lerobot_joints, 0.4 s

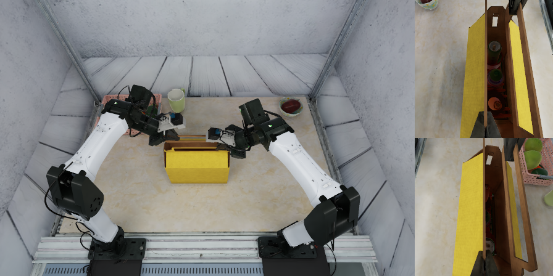R joints 26 84 81 -55 -35 -59, 279 -65 255, 15 69 -70, 98 -1 20, 2. L joints -18 98 96 -68 40 66, 325 84 254, 6 -69 -72, -100 0 -8, 2. Camera -140 -36 950, 55 1 -83, 0 -100 -2
{"right_j1.pos": 25.6, "right_j2.pos": 84.4, "right_j3.pos": 80.9, "right_j4.pos": -54.9, "right_j5.pos": -34.6, "right_j6.pos": -58.7, "right_grip.pos": 3, "left_j1.pos": -17.8, "left_j2.pos": 98.1, "left_j3.pos": 96.4, "left_j4.pos": -67.6, "left_j5.pos": 40.1, "left_j6.pos": 66.3, "left_grip.pos": 3}

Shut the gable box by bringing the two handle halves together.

{"right_j1.pos": 23.2, "right_j2.pos": 90.5, "right_j3.pos": 83.5, "right_j4.pos": -58.6, "right_j5.pos": -38.3, "right_j6.pos": -58.4, "right_grip.pos": 0, "left_j1.pos": -18.5, "left_j2.pos": 99.1, "left_j3.pos": 91.7, "left_j4.pos": -67.4, "left_j5.pos": 41.9, "left_j6.pos": 65.7, "left_grip.pos": 0}
